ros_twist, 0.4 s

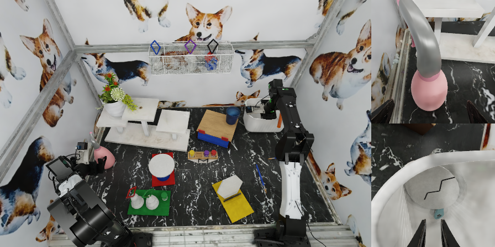R 565 -361 119, 36 1 -93, 93 -5 35, 19. L 327 479 127, 86 -10 -50, -11 -99 0, 90. Camera -129 67 884, 65 -1 -76, -3 -100 -1

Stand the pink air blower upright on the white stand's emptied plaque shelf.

right_twist: {linear: {x: -0.071, y: -0.013, z: 0.088}, angular: {x: 0.01, y: -0.05, z: 0.02}}
right_gripper: {position: 0.020}
left_twist: {linear: {x: 0.021, y: 0.003, z: -0.006}, angular: {x: 0.02, y: -0.19, z: -0.01}}
left_gripper: {position: 0.091}
